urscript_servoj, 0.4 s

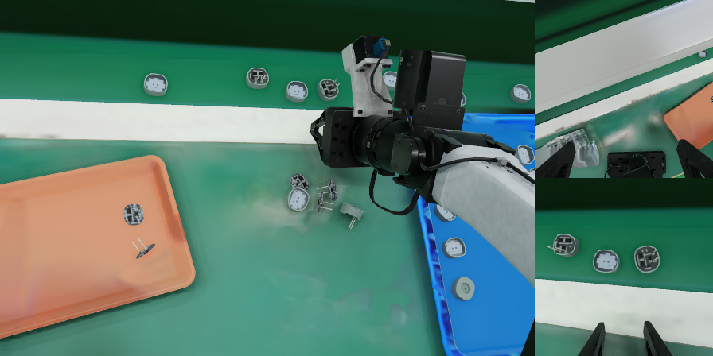R joints 15 104 57 -13 -11 -5, 394 -169 27, 43 32 -85, 42 -90 -13, 37. L joints 22 62 90 -92 11 20, 189 353 302, 47 -1 -88, 0 -100 1, 94. Camera 0 1 705, 40 -15 -90, 25 -93 26
servoj([0.2617, 1.8191, 0.9978, -0.2242, -0.1959, -0.0860]) # right
rq_move(155) # right
servoj([0.3853, 1.0871, 1.5729, -1.6036, 0.1874, 0.3424]) # left
rq_move(1) # left

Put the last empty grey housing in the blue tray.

servoj([0.4115, 1.7995, 1.1940, -0.8620, -0.0171, 0.2675]) # right
rq_move(156) # right
rq_move(0) # left
